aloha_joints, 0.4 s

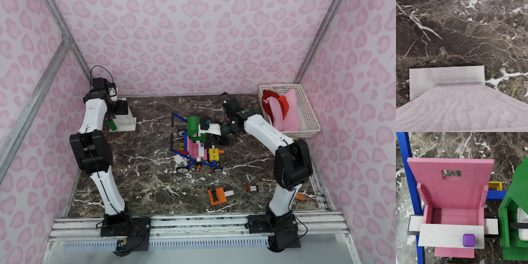R joints 23 102 82 -50 -41 -61, 318 -44 168, -3 70 -71, 100 4 0, 28. L joints 11 119 108 -50 4 7, 512 391 157, 49 2 -87, 5 -100 1, 81. Camera -178 11 986, 55 -1 -83, -2 -100 0
[0.195, 2.071, 1.886, -0.864, 0.077, 0.119, 0.85, 0.408, 1.782, 1.436, -0.877, -0.709, -1.072, 0.29]

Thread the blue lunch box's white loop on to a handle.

[0.191, 2.068, 1.882, -0.856, 0.074, 0.113, 0.80, 0.408, 1.782, 1.436, -0.877, -0.709, -1.072, 0.30]
